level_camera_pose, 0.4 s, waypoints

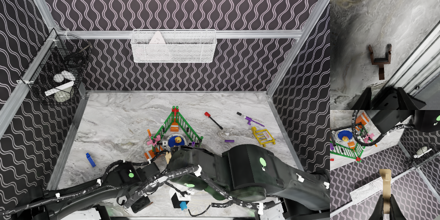R 25 484 251, -43 59 68, -87 -48 -13, 9. L -106 819 206, 3 100 -3, 53 -4 -84, 40. Camera 891, -1 78 63, 100 1 0
R506621313457559568413452487009 L474705302503600497553496416040

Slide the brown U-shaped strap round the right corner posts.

R506621313457559568413452487000 L472705303500600500555500416040
